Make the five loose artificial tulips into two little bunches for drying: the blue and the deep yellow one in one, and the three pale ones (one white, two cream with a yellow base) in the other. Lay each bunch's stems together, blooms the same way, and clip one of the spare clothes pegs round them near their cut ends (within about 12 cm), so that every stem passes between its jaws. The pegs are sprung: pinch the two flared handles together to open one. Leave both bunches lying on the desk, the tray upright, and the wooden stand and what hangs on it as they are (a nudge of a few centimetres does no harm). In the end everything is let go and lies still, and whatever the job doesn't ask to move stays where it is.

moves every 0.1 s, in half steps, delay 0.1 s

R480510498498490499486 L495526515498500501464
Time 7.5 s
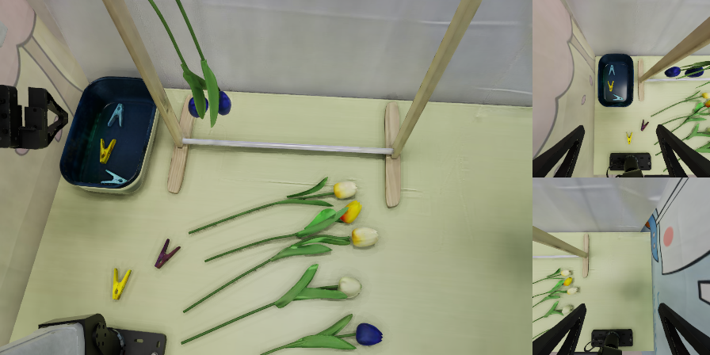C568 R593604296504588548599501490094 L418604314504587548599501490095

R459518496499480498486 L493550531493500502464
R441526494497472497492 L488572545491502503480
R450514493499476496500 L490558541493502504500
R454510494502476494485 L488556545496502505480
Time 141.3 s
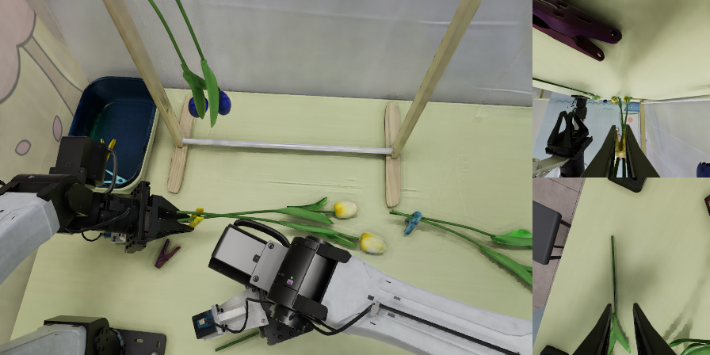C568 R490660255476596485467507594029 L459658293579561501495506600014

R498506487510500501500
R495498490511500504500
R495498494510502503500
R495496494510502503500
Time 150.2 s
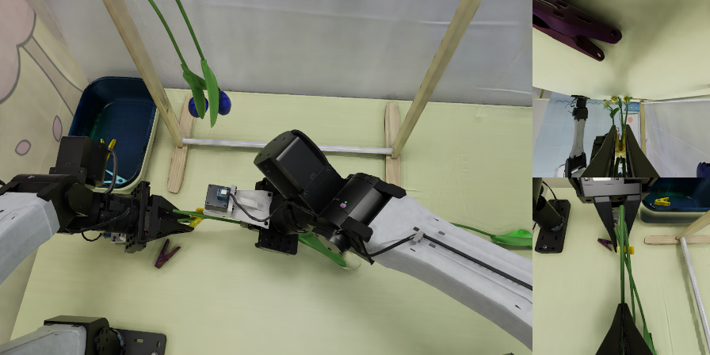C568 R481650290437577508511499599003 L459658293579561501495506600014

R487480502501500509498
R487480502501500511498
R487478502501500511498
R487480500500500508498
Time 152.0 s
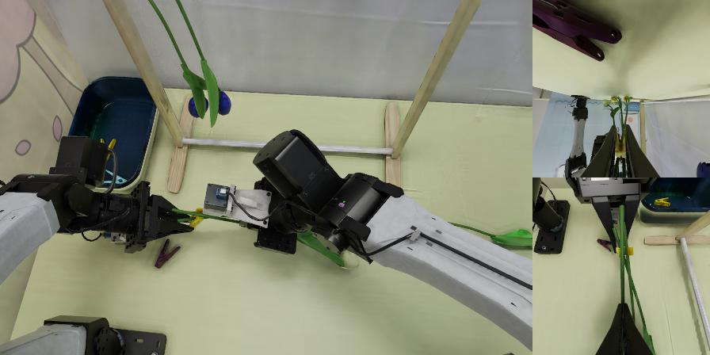C568 R481650290436577508511500599003 L459658293579561501495506600014

R489482501501500509498
R489482501502500507498
R490482499500500506498
R492484500500500506498
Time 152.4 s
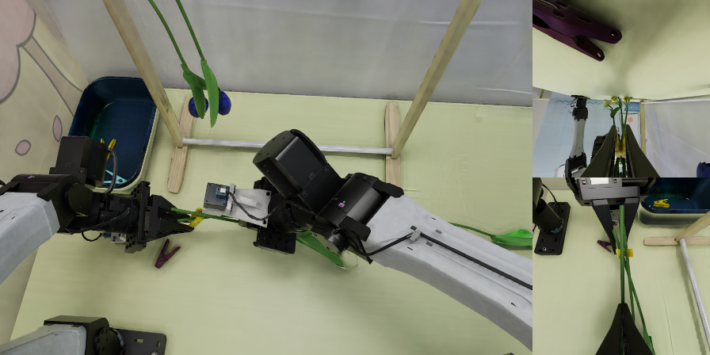C568 R481650290436576508512500599003 L459658293579561501495506600014

R492484500500500506498
R494488500498502506498
R498492501497504503498
R498492501
R498492501
R496492501
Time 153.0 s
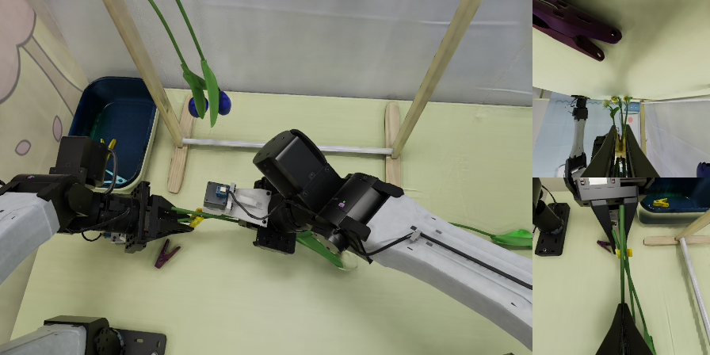C568 R481650290436576508513500599003 L459658293579561501495506600014

R496492501
R496500501
R496506501498500501498
R496512501496500499498
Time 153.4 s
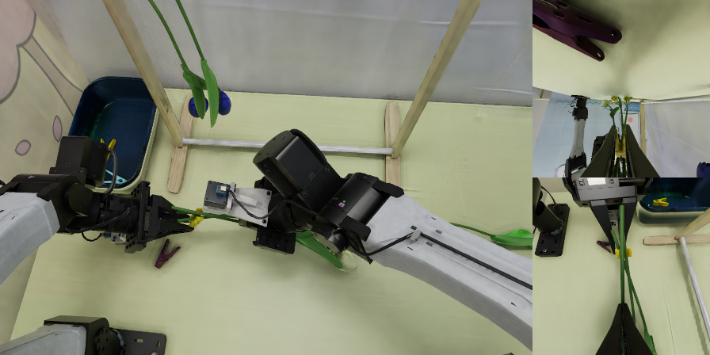C568 R481650290436576508513501599003 L459658293579561501495506600014

R496516501
R496514501496500499498
R498512501
R496508501498500501498
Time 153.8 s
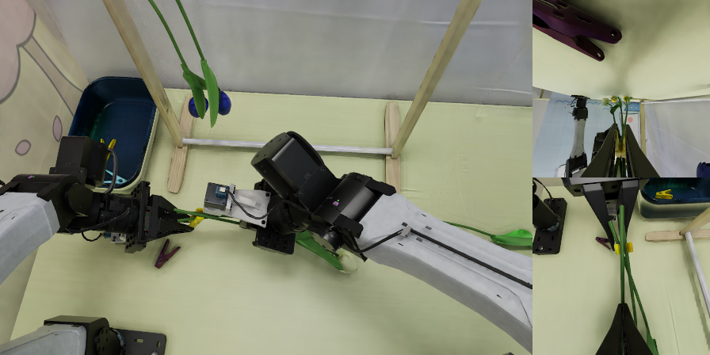C568 R481654290438578506513503599003 L459658293579561501495506600014

R496502501
hold
R496500499
R496500499
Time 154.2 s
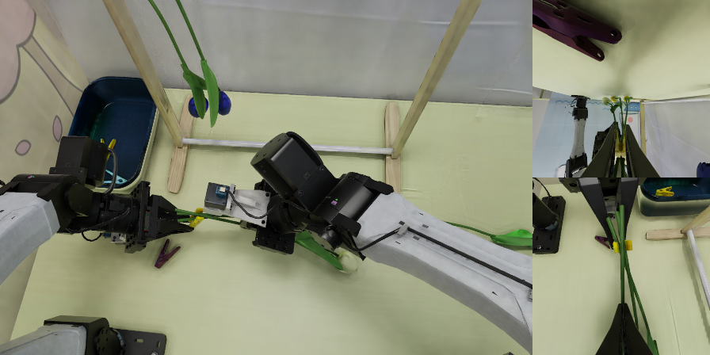C568 R481654290438578506514503599003 L459658293579561501495506600014

R496498499
R496498499
R496500499
R496500499
R496500499
R496498499
R496498499
R496498499
R496498499
R496498499
R496498499
R497500497
R497500497
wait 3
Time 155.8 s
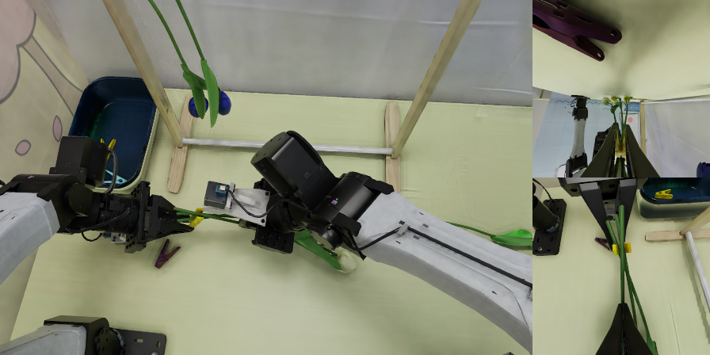C568 R480654290437577506514503599003 L459658293579561501495506600014

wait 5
R502508499499500498498
R502512499497500495498
R502512499
R502512499
R502512499
R502512499
R502510499
R504510499
R504510499
R504510499
R504510499
R504508499
R504508499
R502508499
R502508499
R502508499
R504508499 L502498501500500500514
R504508499 L502498501500500500507
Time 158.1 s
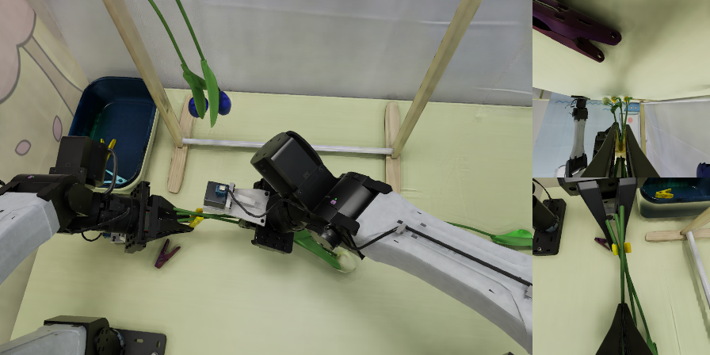C568 R480654291437577506514504599003 L459658293579562501495506600017

R504506499
hold
R502492501
R501488502
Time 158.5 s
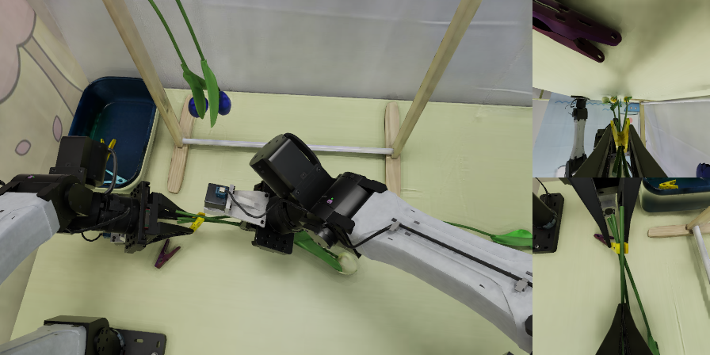C568 R480657290438579504514505599003 L459658293579562501494506600023

R501488502
R501488502 L500498500501500498520
R501488502 L500498500502500499520
R501488502 L499498502502500499512
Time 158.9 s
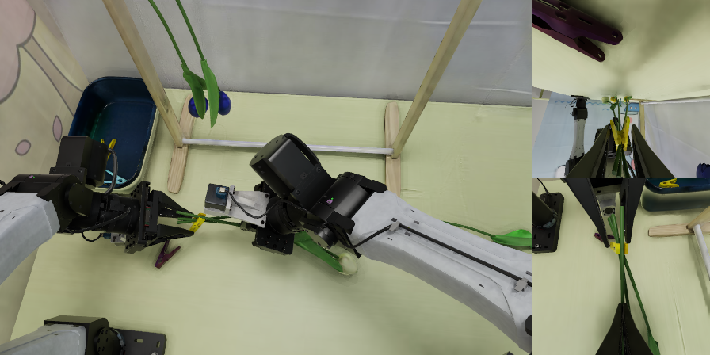C568 R481657290439579504514506599003 L459658292579561501494506600041

R499486504
R496486505
R496486505
R496484505 L487490500
R496484505 L477478501
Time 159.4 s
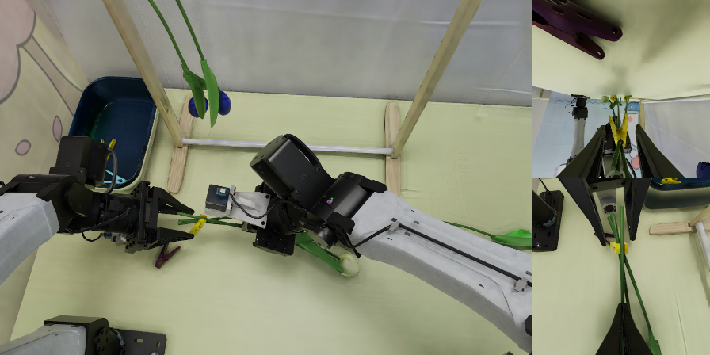C568 R481657290439579503514506599003 L459657292579561501495506600041

R496484505 L469466499
R496484507 L466460496
R496484507 L467460486
R496484507 L468462482494504500500
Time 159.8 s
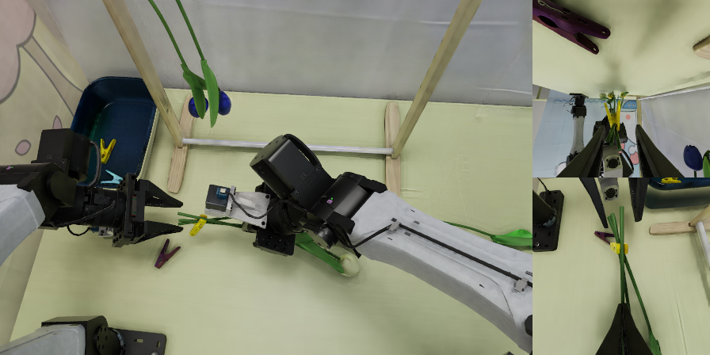C568 R481657290439580503514506599003 L454652295579561504493503600041

R494500506503502497498 L479476479494506500500
R491514508504502489498 L489488480494506500500
R489530507504502480498 L496500480492504500500
R486540504503500476498 L496502486492502500500
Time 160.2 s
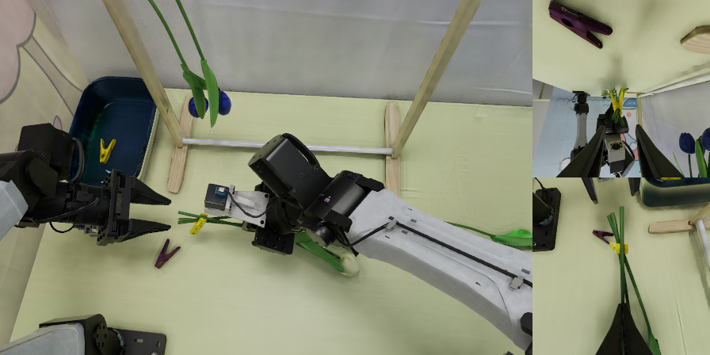C568 R480659291443582504515505599003 L452648294579561503495503600041

R494530500501500482498 L497504491494502500500
R495526503501500482498 L496504493494500500500
R497522503503500482498 L496504493
R493522504503500482498 L495504494494500500500
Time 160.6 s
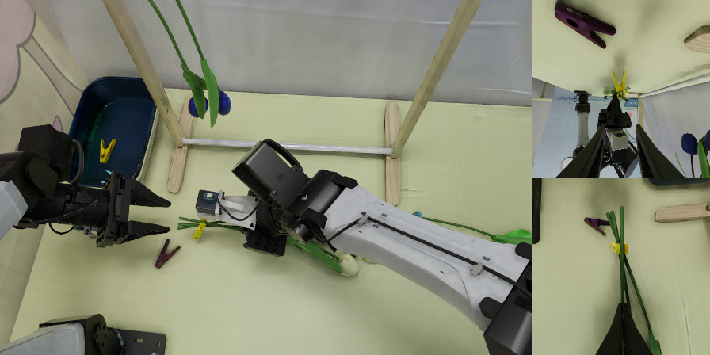C568 R479664291451587503515505599003 L452648293579561502495503600041

R496518499504500487498 L496504493494500500500
R498516499504500489498 L496504493494500500500
R498512501503500490498 L496504493494500500500
R494514505503500490498 L495504494494500500500
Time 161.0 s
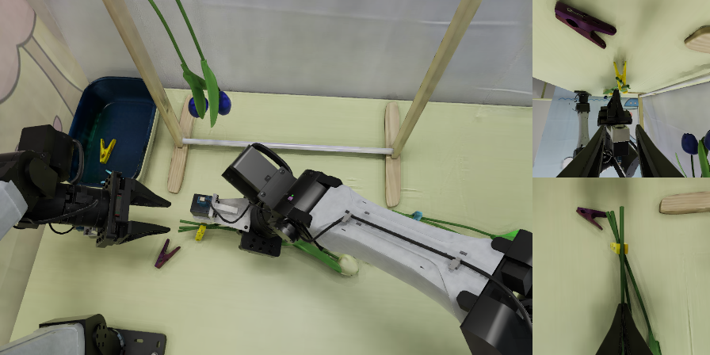C568 R479667291456590503515504599003 L452648293579561502495503600041

R493518502502500488498 L495504494494500500500
R496524499500500485498 L497502495
R501522496500500485498 L497502495
R508520494500500487498 L497502497
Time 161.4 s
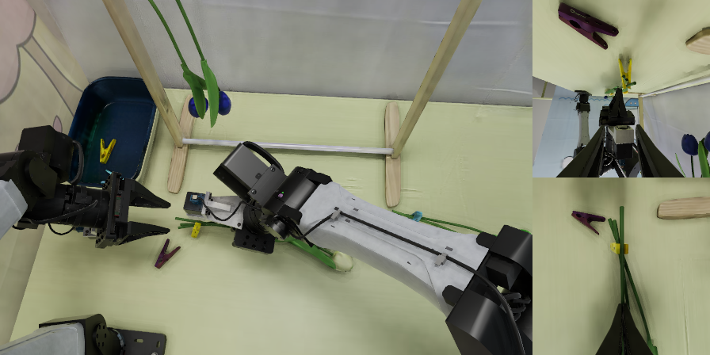C568 R476668292456590504515502599003 L451648293579561501495504600041

R511520491499500489498 L497502497
R513520491499500489514
R513520491499500489514
R511520491499500489510
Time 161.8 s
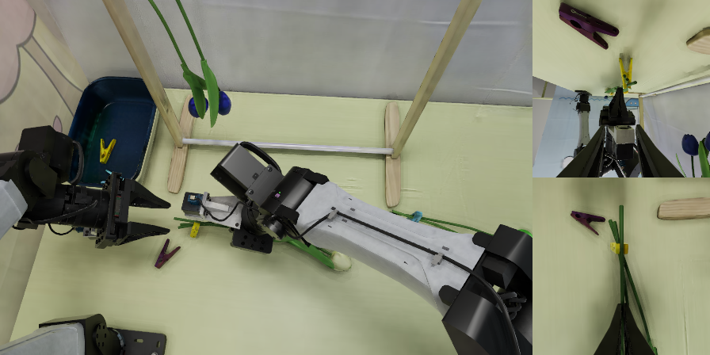C568 R477668292459591504515502599015 L451648293579561501495504600041

R506516494500500494500
R504512493
R502512492
R502512492
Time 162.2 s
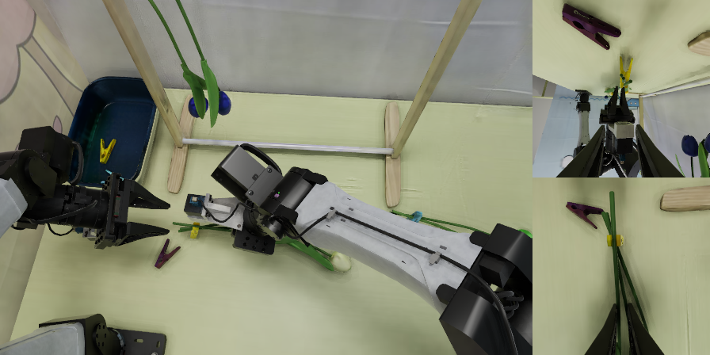C568 R478669292460592504515502599015 L451648292580561500495506600041

R504510493
R502512492
R502512492
R502512492
R504512493
R502512492
R504510495
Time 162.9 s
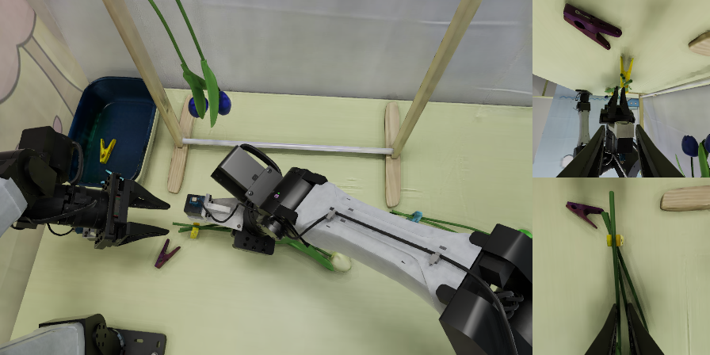C568 R478669291460592504515502599015 L451648292580561500495506600041

R504510495
R504510495
R504510495
R504510495
R504510495
R501508496
R501504498
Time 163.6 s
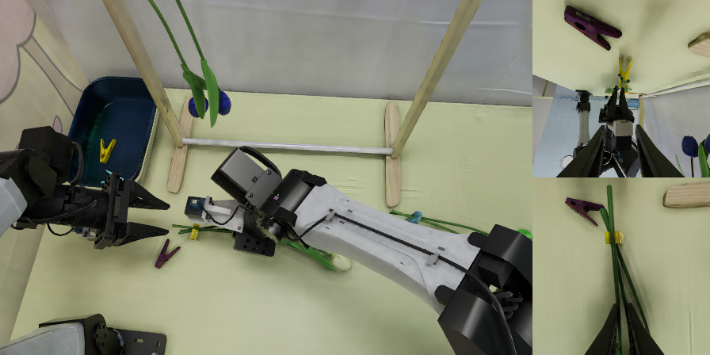C568 R478670291461592504515502599015 L451648292579561500495506600041

hold
hold
hold
R504480499 L498486501500500500507
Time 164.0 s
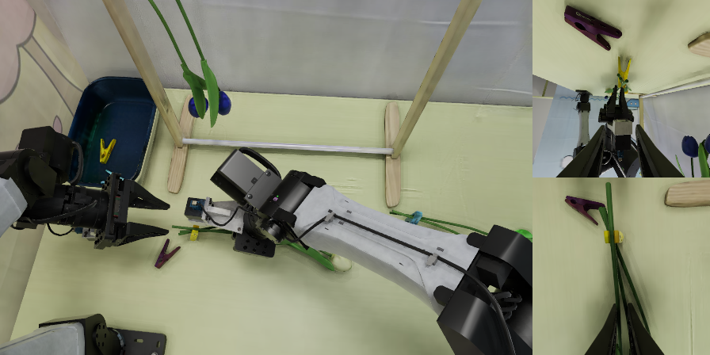C568 R478670291461592504515502599015 L451648292579561500495506600041

R508458500 L494472500500500500507
R515432498 L492460500500500500511
R516406503 L492458493498500501508
R520380504505500506511 L495460488498502501511
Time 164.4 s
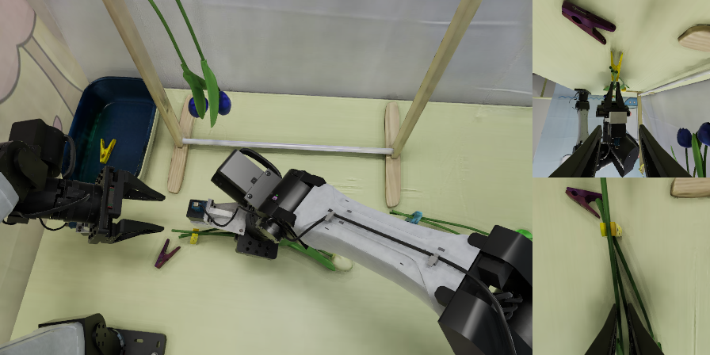C568 R480669289465594502515504599015 L450643294579561502494504600053

R525368501506500508511 L496464486496502499507
R530376499505500506506 L496468486
R525408499 L498478487
R526426496501498502534 L500488487
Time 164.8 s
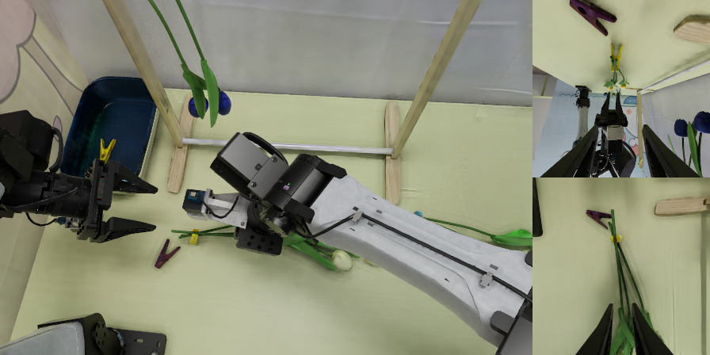C568 R482654289463593503516503599025 L449639294579561501494505600059

R526438491501498502534 L502494488
R526432491503498505518 L503496490
R521426494506498508500 L502496492
R515428498506498508500 L502496494
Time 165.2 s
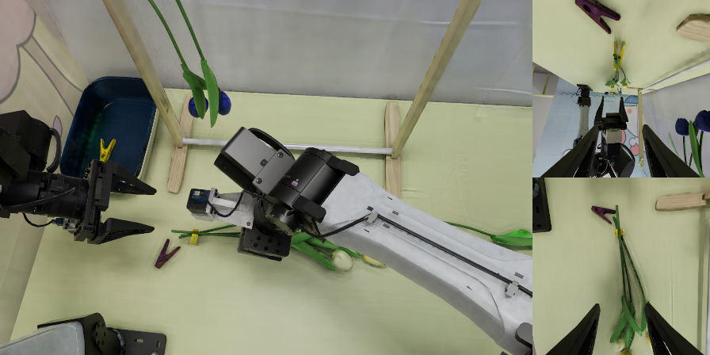C568 R486651287466594502516504599059 L449638293579561500495506600059

R513436500506498508500 L502496494
R512440502506498508500 L502496494
R513442500506500508500 L502496494
R512440502506500508500 L502496494
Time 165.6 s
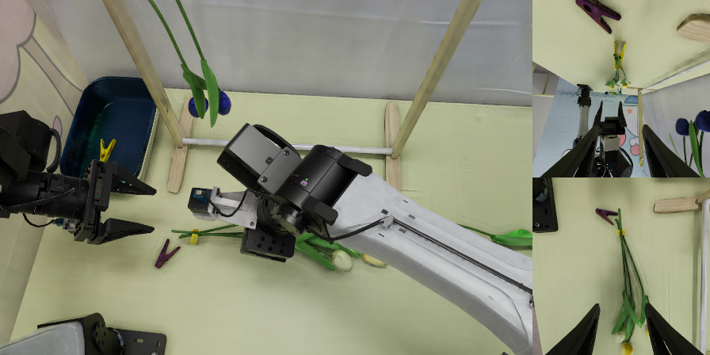C568 R487648286465594502515504599059 L449638293579561500495506600059

R510440503506500508500 L501498496
R507446504506500508500 L501498496
R506450506505500510500 L501498496
R506454506507500511500 L501498496
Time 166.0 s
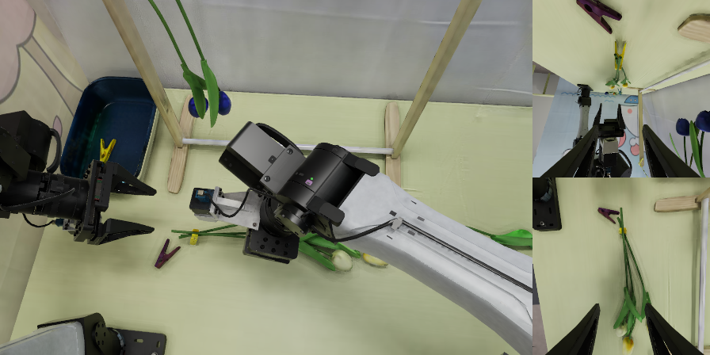C568 R488646285466594501515504599059 L449638293579561500495506600059

R504454507507500511500 L501498496
R505456506505498510500 L501498496
R505462506506498508500 L501498496
R505462506506498508500 L501498496
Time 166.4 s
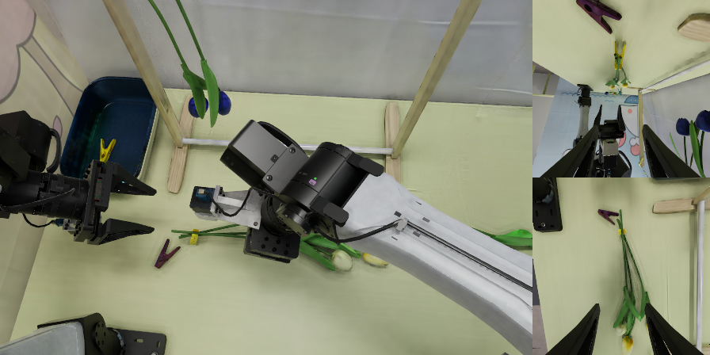C568 R488645285465594502515504599059 L449638293579561500495506600059

R503462505506498508500
R503462505506500508500
R503462505504500507500
R505462506506500508500
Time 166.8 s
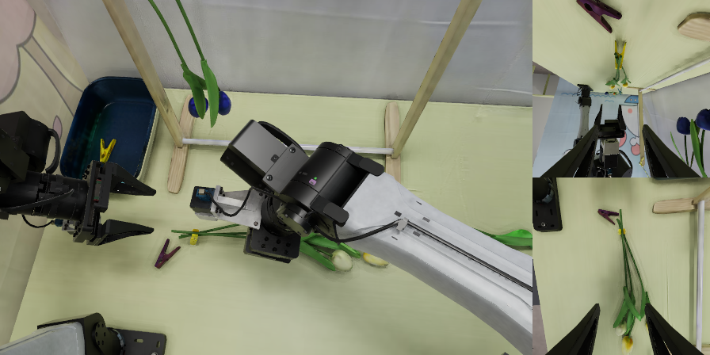C568 R488645285465594502515504599059 L449638292579561500495506600059

R503462505506500508500
R503462505506500508500
R503462505506498508500
R505462506506498508500
R505462506506500508500
R503462505504500507500
R503462505506500508500
R503462505506500508500
R503462505506498508500
R505462506506498508500
R503462505506500508500
R503462505506500508500
R503462505506500508500
R503462505506500508500
R505462506506500508500
R503466505504500507500
R501474504503498505500
R499484504
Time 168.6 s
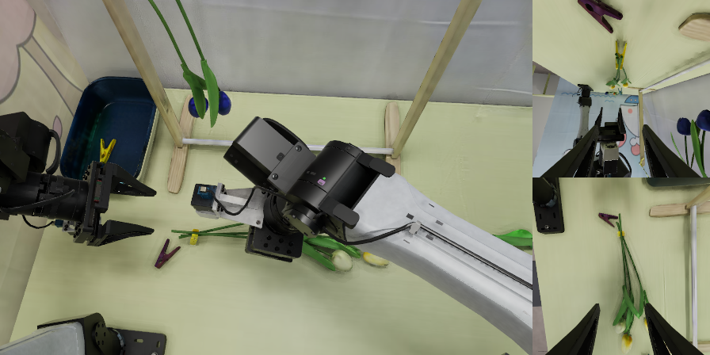C568 R488642286463593504516502599059 L449638292579561500495506600059

R499486502
R499488502
R499488502
R499488504
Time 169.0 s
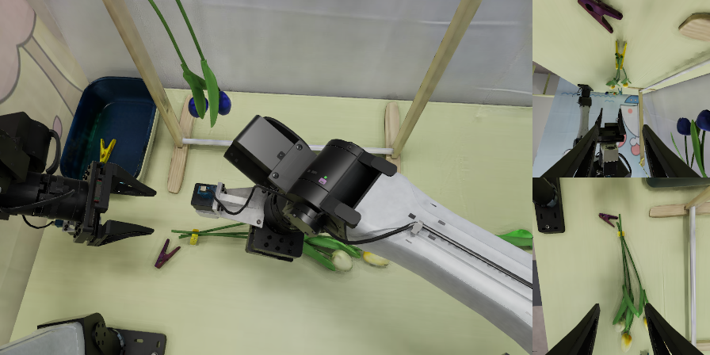C568 R489642286464593504515502599059 L449638292579561500495506600059

R499488504
R499488504
R497488503
R497488503
R497490503
R498490501
R498492501
R498492501
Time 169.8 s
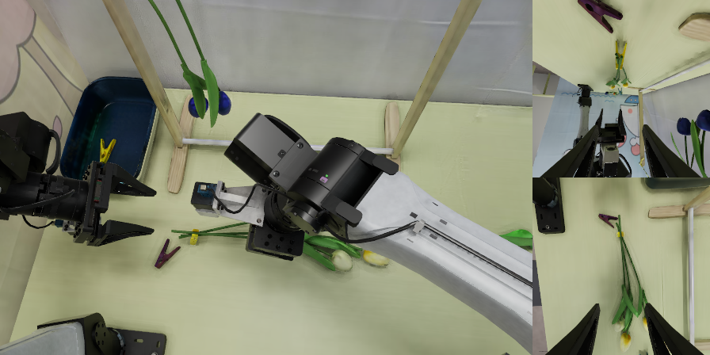C568 R489641286463593504515502599059 L449638292579561500495506600059

R498494499
R498494499
R498496499
R498496499
R498496499
R498496499
R498496499
R498496499
R498496499
R498496499
R498496499
R498496499
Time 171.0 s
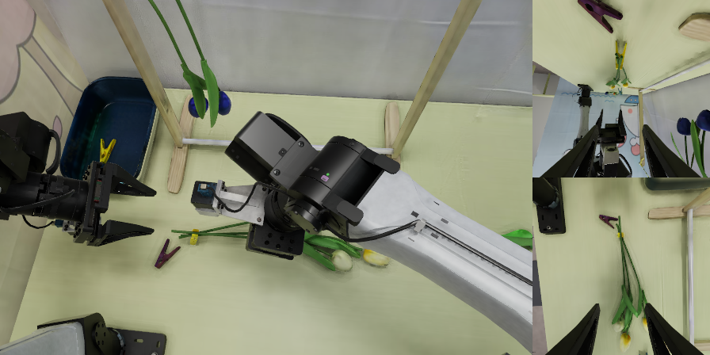C568 R488641286463593504515502599059 L449638292579561500495506600059

hold
hold
hold
hold
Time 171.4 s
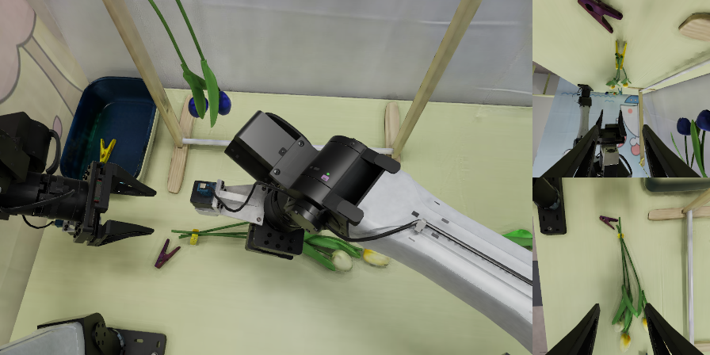C568 R488641286462593504515502599059 L449638292579561500495506600059

done
